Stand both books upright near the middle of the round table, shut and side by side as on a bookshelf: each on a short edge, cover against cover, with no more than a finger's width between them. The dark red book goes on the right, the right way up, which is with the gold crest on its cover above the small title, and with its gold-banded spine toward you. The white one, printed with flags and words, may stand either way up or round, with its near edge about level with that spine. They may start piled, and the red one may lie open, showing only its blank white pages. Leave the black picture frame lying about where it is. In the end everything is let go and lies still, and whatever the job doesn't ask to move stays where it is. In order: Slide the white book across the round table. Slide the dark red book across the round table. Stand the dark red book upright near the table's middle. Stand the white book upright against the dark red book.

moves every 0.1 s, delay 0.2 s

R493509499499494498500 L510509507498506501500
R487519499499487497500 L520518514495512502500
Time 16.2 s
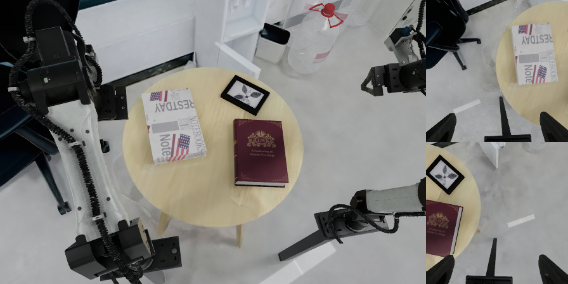C561 R619645373492589545599500517094 L447645347495588547599500512094

R486520499499486496500 L522520516495514503500
R483518499501482495500 L522522519494516504500
R481514500504479495500 L522523521494517506500
R483511499504482496500 L519520518495515505500
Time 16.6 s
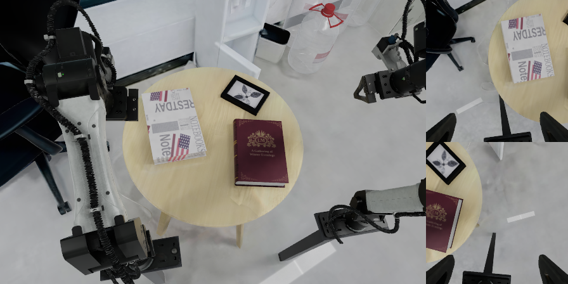C561 R616652373490592539597499526094 L454650350500590543600500502094

R482513499504481496500 L521522519495516506500
R480514500504479496500 L521523519495518506500
R482512499504481497500 L520519517496516505500
R482514499503480497500 L521522519495517505500
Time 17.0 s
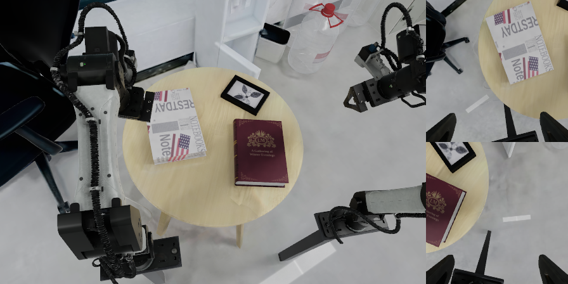C561 R611659372488593535591496542094 L461656355503593537599503485094

R480515500503479497500 L522523520495518506500
R481513499503481498500 L521521517496517505500
R479516499503480497500 L522523517495518506500
R478519500502479497500 L523523518495519506500
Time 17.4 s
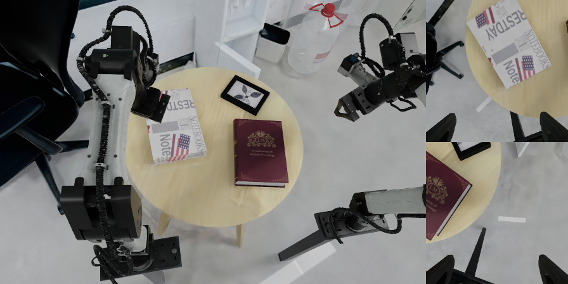C561 R607666372486594531581493558094 L469663361506595532595505468094

R480516499502481498500 L520521516495517505500
R481518500501481497500 L522521518496518505500
R480522501501479497500 L523518520497519505500
R481522500500481497500 L521513519498518505500
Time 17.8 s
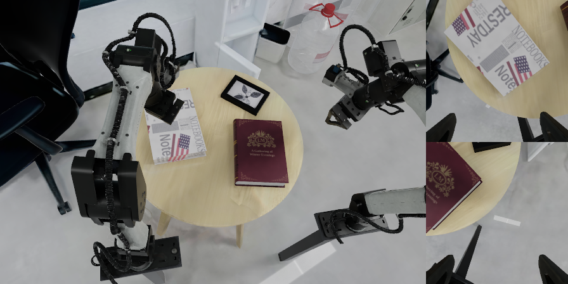C561 R601671371484594529569490572094 L476672365507597524588505452094

R480525500499481497500 L523515521498519505500
R479526500499479496500 L524518521497520505500
R481523500499482497500 L521515518498518504500
R481526499499481496500 L523518518497519504500
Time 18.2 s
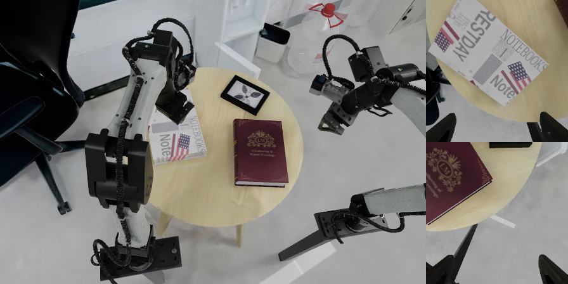C561 R596678370483595524554489583094 L483678370507598518578505438094

R481528500499480496500 L524519518496520505500
R482525499499481497500 L522516518497518504500
R482529499499481496500 L524521516495519504500
R481530499500480496500 L523523515495520505500
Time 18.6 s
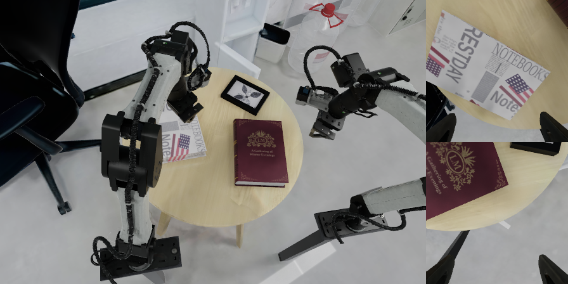C561 R591687370482597519538489592094 L491685377507599514566506425094

R483528498499482496500 L521519514495518504500
R484533498499482496500 L522523511494519505500
R485535499500482496500 L521523510494519505500
R485538498500482496500 L520524508493519505500
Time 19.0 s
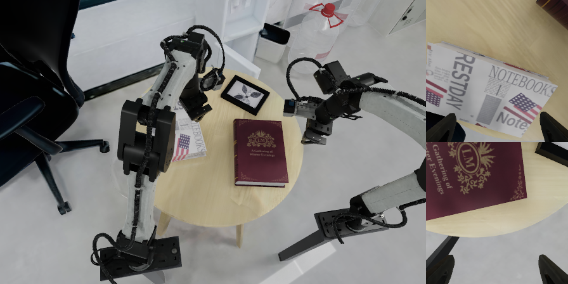C561 R586696369483598514521490597094 L498692383506599510552505415094

R489527499500486496500 L513518500493514505500
R494513501501492498500 L509517496493512505500
R497504502501495499500 L507515495493511505500
R499502500500497499500 L508515497493511504500
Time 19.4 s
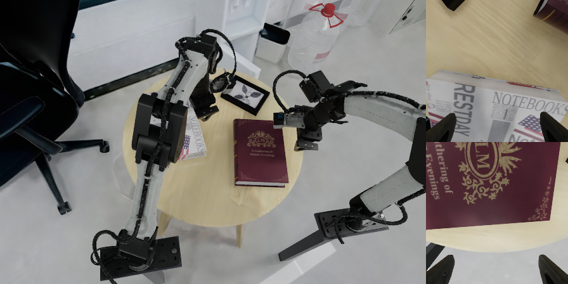C561 R582705369484598510506491599094 L505699389505600508539505408094

R500503498500497498500 L508517495493510504500
R500503498 L506515492492509504500
R500503498 L504512492493508504500
R501503498 L504510493494507504500
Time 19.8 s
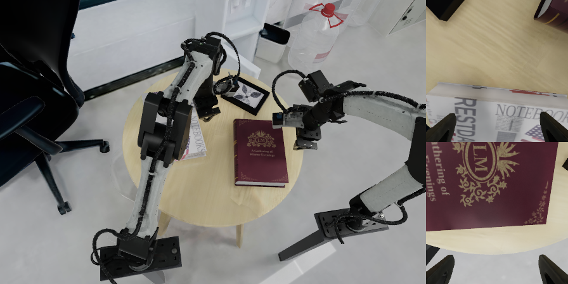C561 R581705370484598511504489599094 L507703391504600506532505405094

R501502498 L504510492493507504500
R501501498 L504511492493506504500
L504511491493506504500
L501509488493505504500
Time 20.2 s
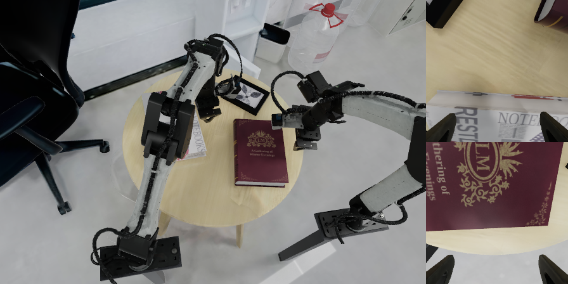C561 R581706369485598511502489599094 L509706393504600506528504404094

L500506487493504504500
L500504488494504503500
L500504488494503503500
L500504488494503503500
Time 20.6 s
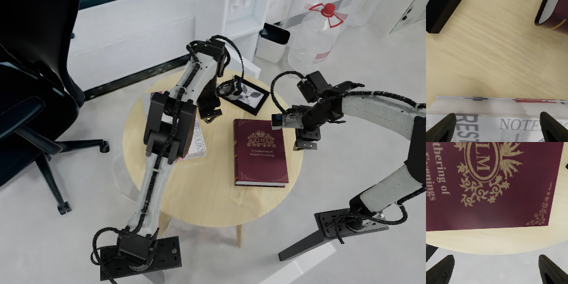C561 R581706369485598511502489599094 L510707393503600505526504403094

L500504488494503503500
L499504489494502503500
L499503491495502502500
L498502495497501501500
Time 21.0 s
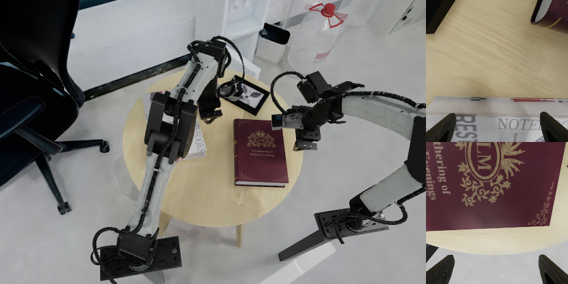C561 R581706369485598511502490599094 L510707392502600503524502403094

L498500497
hold
hold
hold
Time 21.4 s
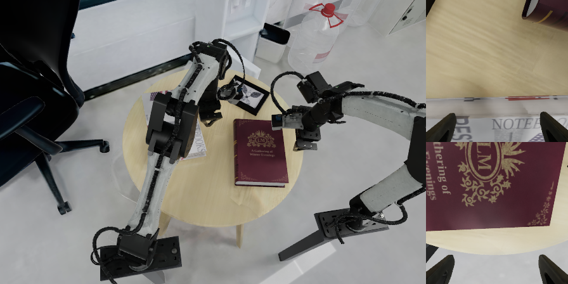C561 R581706369485598511502490599094 L510708390501600499522499403094

L499513501
L499526501
L493533500
L488531503
L480518509505496499500
L474504514507492498500
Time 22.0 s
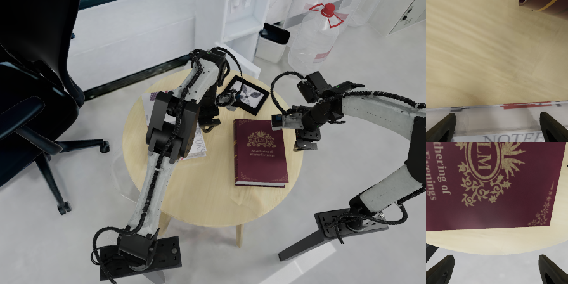C561 R581706369485598510502490599094 L508716387499600494522495403094

L463495515507487498500
L456491513506484499500
L452491509505482500500
L453490506505481500500
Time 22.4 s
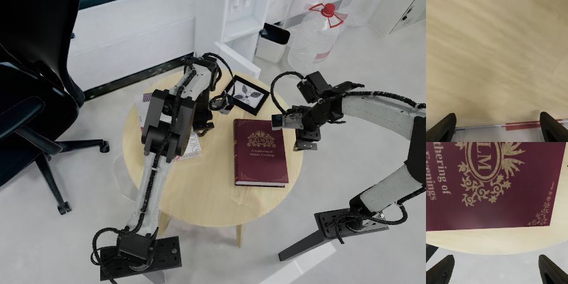C561 R581706369485598510502490599094 L502721388501600495526495404094

L454490502504480500500
L455490501504480500500
L468490502505485500500
L471491500505486501500
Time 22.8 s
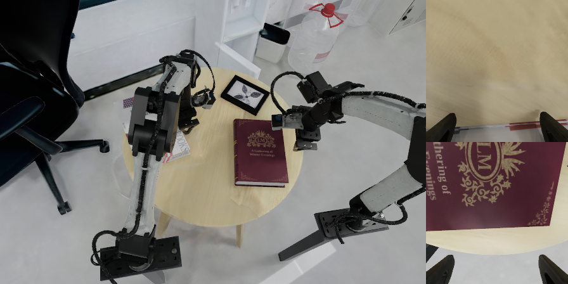C561 R581706369485598510502490599094 L489721389501600495541495409094

L474490500505487501500
L475490500504488501500
L474490499504487501500
L476489499504488501500
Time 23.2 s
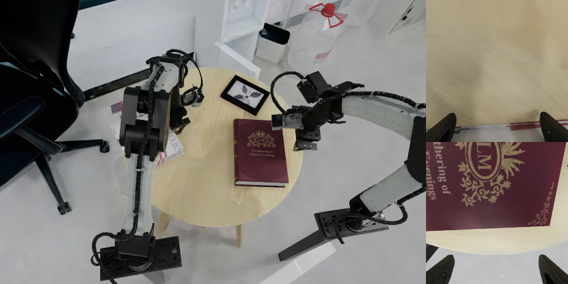C561 R581706369485598510502490599094 L481721388501600496550496414094

L479489498504490501500
L482489499504491500500
L483489499505491500500
L484490499505491500500
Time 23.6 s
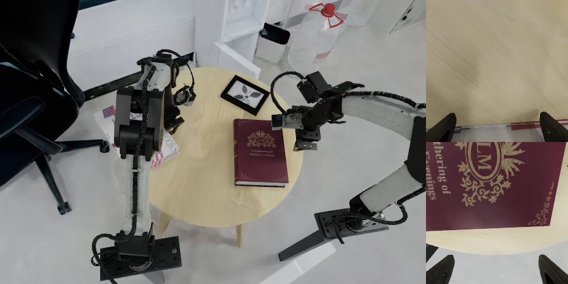C561 R581706369485598510502490599094 L476721387501600495556496417094

L484489500505491500500
L484489500504491501500
L487489501504493501500
L490489501504494500500
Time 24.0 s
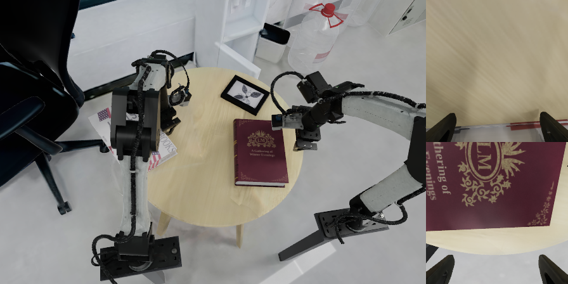C561 R581706369485598510502490599094 L473721386501600496560496420094

L492489501504495500500
L492489501504495500500
L492489501504495500500
L492489501504495500500
L494490502504496500500
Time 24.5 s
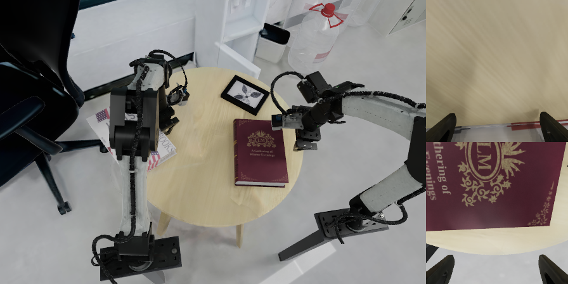C561 R581706369485598510502490599094 L472721386501600496561496421094

L497492503504497501500
L500496503
L502499503
L502501503
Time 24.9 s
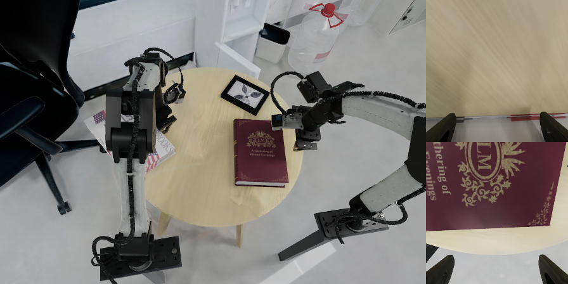C561 R581706369485598510502490599094 L470718386501600498565498424094

L502501502
hold
hold
hold
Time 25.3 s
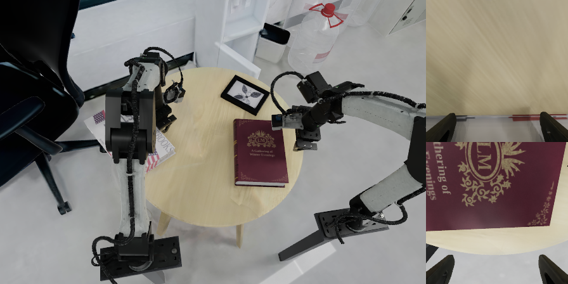C561 R581706369485598510502490599094 L469718386501600500565499424094

hold
L505486505
L510472509
L506456503500501499500
L501450492
L490464469496501497500
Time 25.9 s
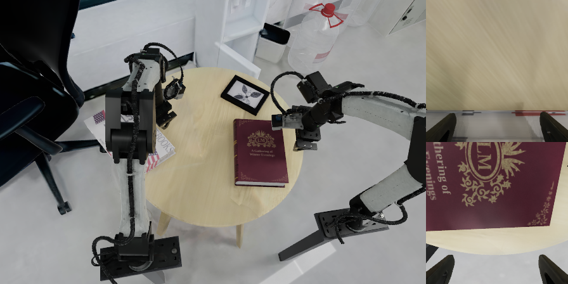C561 R581706369485598510502490599094 L470713389500600503565502424094

L482471460498501495500
L477480455500501494500
L483490469500502494500
L486496476502503494500
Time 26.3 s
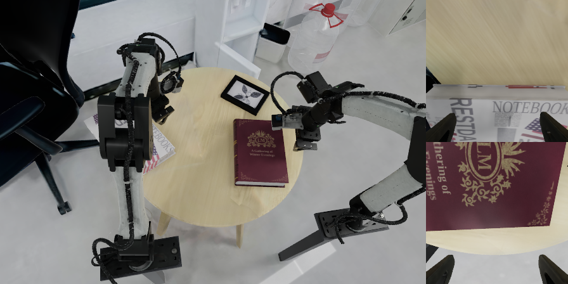C561 R581706369485598510502490599094 L467702382501600504566502425094

L486500477503504493500
L483500469503504493500
L486496481505504494500
L486496483506504494500
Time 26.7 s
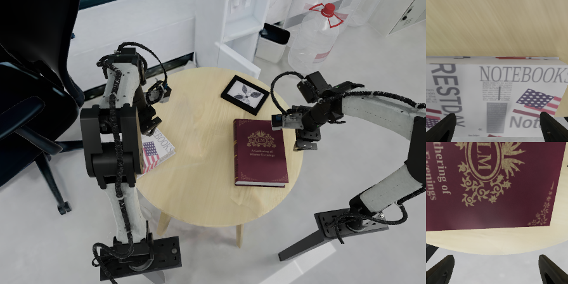C561 R581706369485598510502490599094 L459701371504600503567499425094

L486499480506505493500
L484502471505505492500
L486500480505504493500
L487501482506505494500
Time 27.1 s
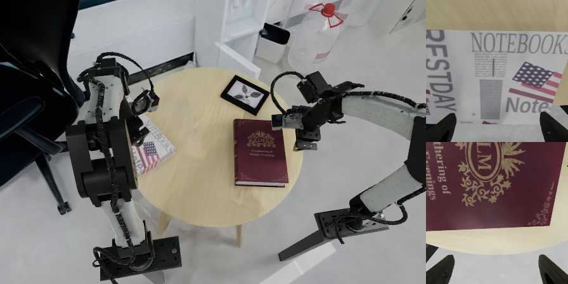C561 R581706369485598510502490599094 L452700362507600506567499426094

L487503480507505493500
L486506474506505492500
L487503481505505494500
L492505488506506495500
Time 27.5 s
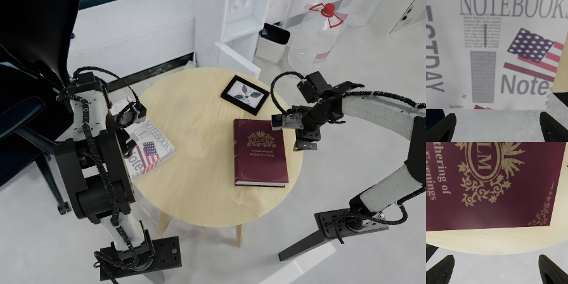C561 R581706369485598510502490599094 L446701353511599509567499426094

L496508491505506495500
L498510491504505494500
L496508493504504495500
L497506496505504495500
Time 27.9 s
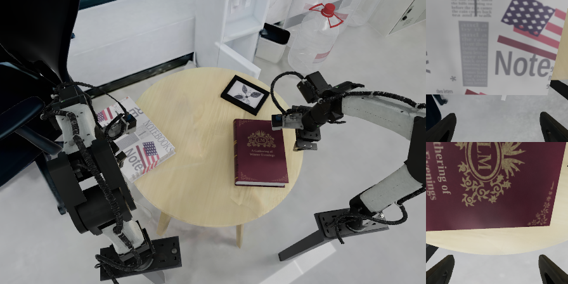C561 R581706369485598510502490599094 L441703346514598511567499425094

L499504497505504496500
L500503498505504496500
L500503499504504496500
L500504498504503496500
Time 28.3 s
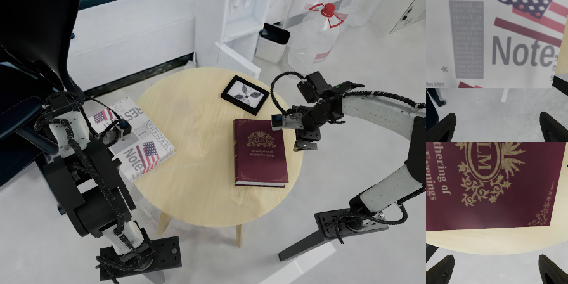C561 R581706369485598510502490599094 L438705343515598512566499425094

L500504498503503496500
L502503499503502496500
L503501502503502496500
L504500503503502496500
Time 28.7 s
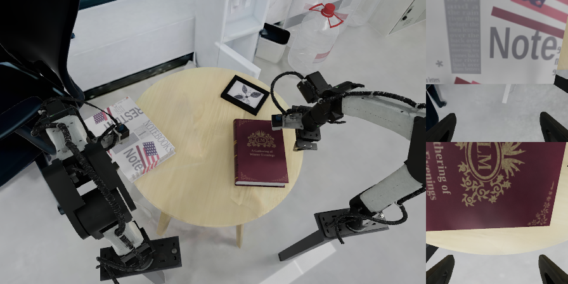C561 R581706369485598510502490599094 L437707341516598513565500424094

L504500503503502496500
L504500503502502496500
L504500502502502496500
L504500502502502496500
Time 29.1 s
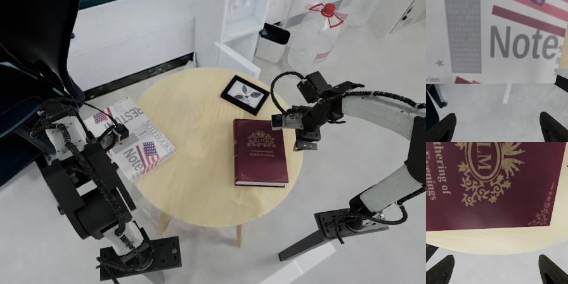C561 R581706369485598511502490599094 L437707341516598514565500424094

L503500501501501497500
L502501500
L502501500
hold
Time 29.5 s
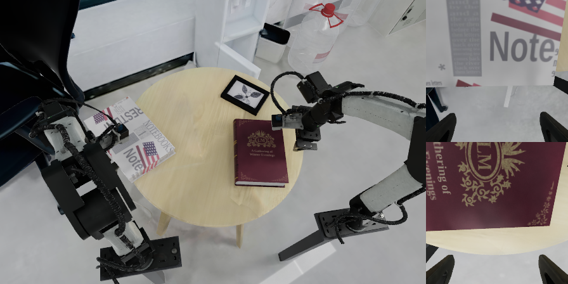C561 R581706369485598511502490599094 L438706342519597516564500423094

hold
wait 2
L501514499
L501527499
L506535502
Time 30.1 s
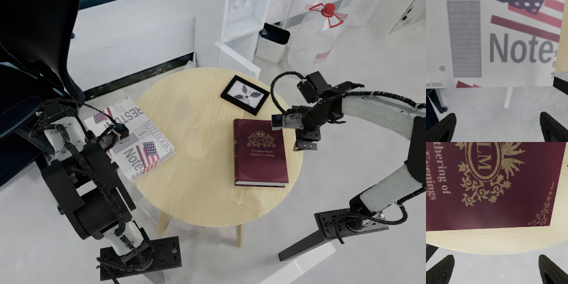C561 R581706369485598511502490599094 L438707342519597516564500423094

L508535508
L512521518502496502500
L517510524503493503500
L522503528503489503500
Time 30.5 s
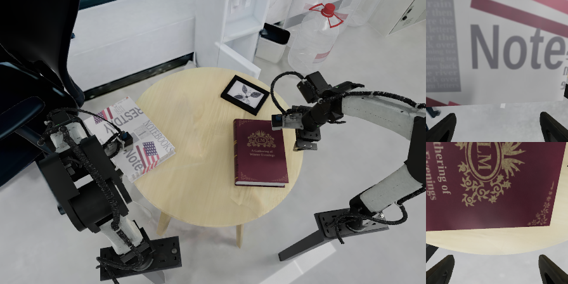C561 R581706369485598511502490599094 L441716341522597513563496423094

L525501528502486502500
L527500529501483502500
L527499529501481502500
L526499529501478502500
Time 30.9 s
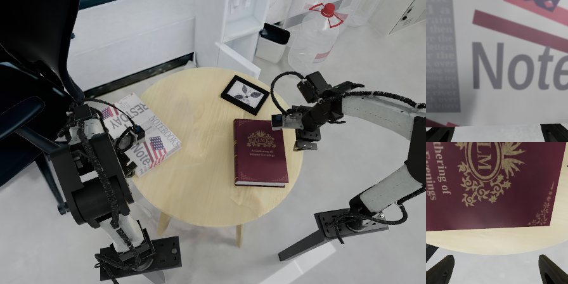C561 R581706369485598511502490599094 L449718348520597515568497427094

L525498530502477503500
L514498525503481503500
L511498527503482503500
L508497528504483503500
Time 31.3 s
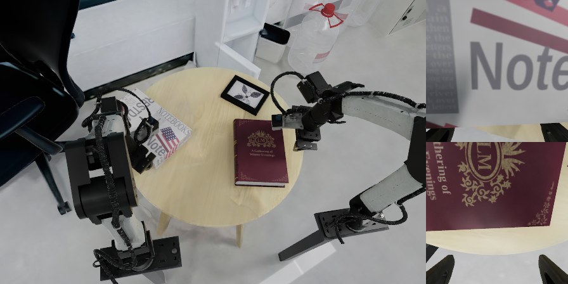C561 R581706369485598511502490599094 L460718353518597515578495437094

L508497528504486504500
L507495529505487504500
L504494529505488504500
L503494528506489504500
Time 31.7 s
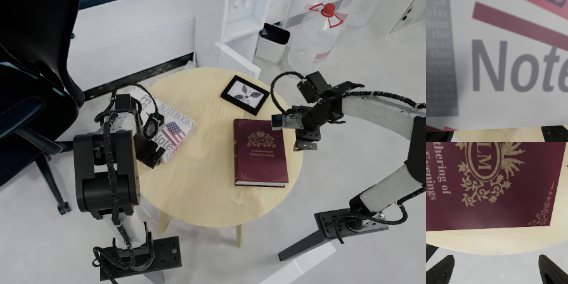C561 R581706369485598511502490599094 L465718355516598515585494447094

L502494526506490504500
L501495524506491504500
L501495525506492504500
L501495525506492504500
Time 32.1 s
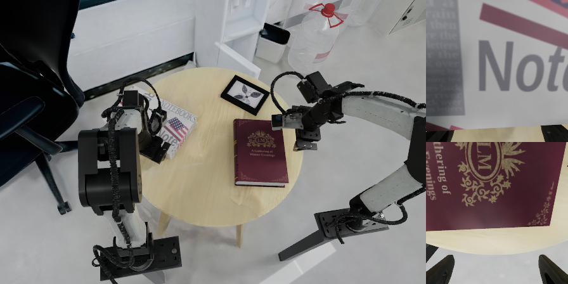C561 R581706369485598511502490599094 L468718358515598516589494454094

L501494526506493505500
L499494524506494505500
L497494521506495504500
L496495518506496504500
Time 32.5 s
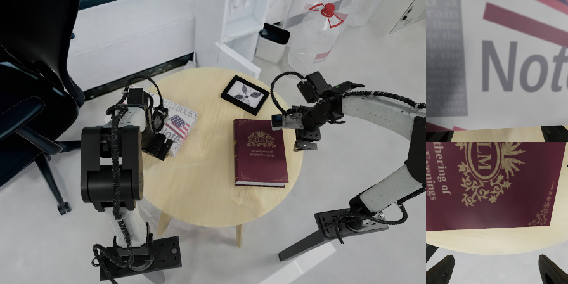C561 R581706369485598511502490599094 L469718360514598516591494458094

L496495518506497504500
L496495518506498504500
L496495518506498504500
L497495516506498503500
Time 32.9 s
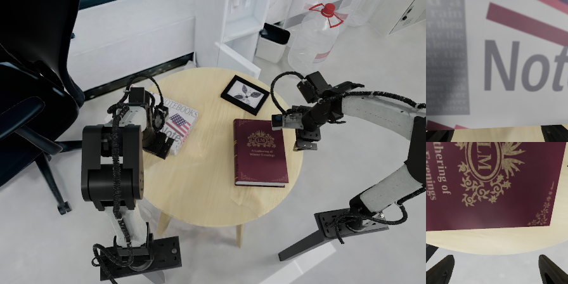C561 R581706369485598511502490599094 L470718361513598516591495460094

L497497512505499503500
L498498507503499502500
L499498504
L500499502
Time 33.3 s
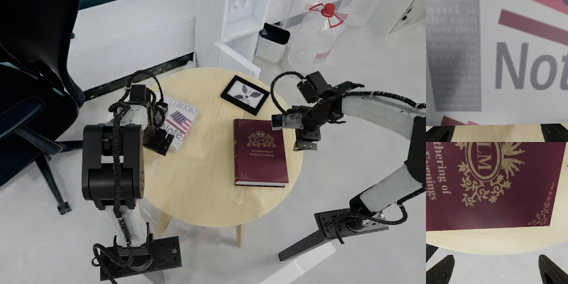C561 R581706369485598511502490599094 L469717365510597521592499461094

hold
hold
hold
R500511501 L498487493
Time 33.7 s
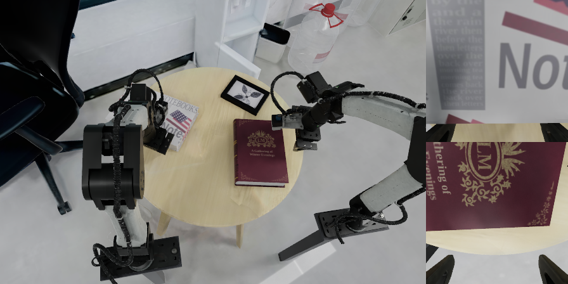C561 R581706369485598511502490599094 L469717365509597522592500462094

R500523501 L496473487
R500525501 L495470485
R495526503 L494459483500500498500
R490526507 L494456480498499496500
R489525506 L494460477496498495500
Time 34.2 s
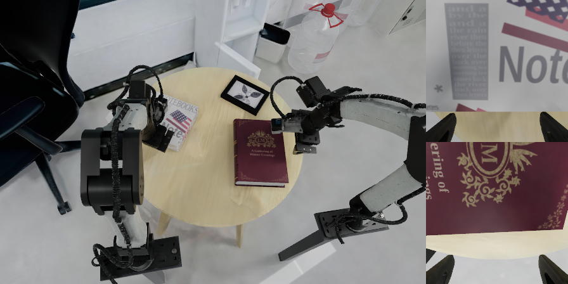C561 R582710368485598510502490599094 L468711366509596525593502462094

R481519507499498500500 L493467468495496488500
R474512508499495501500 L492475459494493482500
R465507510500490501500 L490482453494491477500
R457501514501487502500 L493486452495491475500
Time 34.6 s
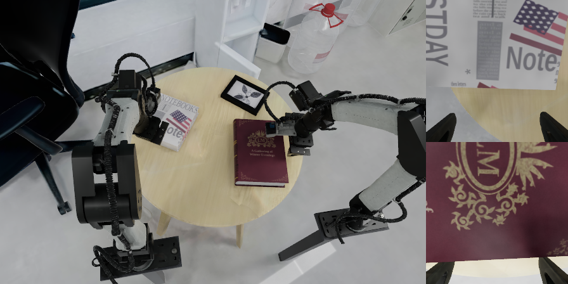C561 R578716369485598509499491600094 L465700364511595528594499467094

R453500513501484503500 L498493451496492473500
R453501509500482503500 L502498449496492472500
R455502503498481502500 L504501451496492471500
R455503500497480502500 L506500453498492470500
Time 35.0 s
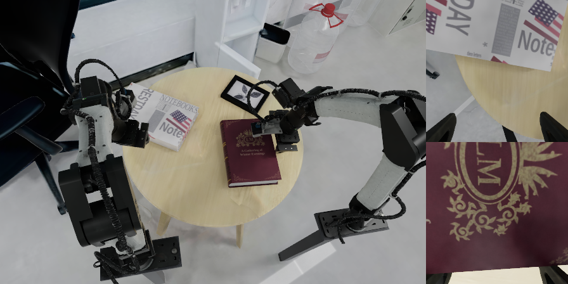C561 R567717372483598509486489598094 L456695356524592530596481482094

R455504495496480502500 L507499456499492470500
R457505491496480501500 L509499457500492470500
R458505487495480500500 L510500458501492470500
R458506485495480500500 L511503459501492469500
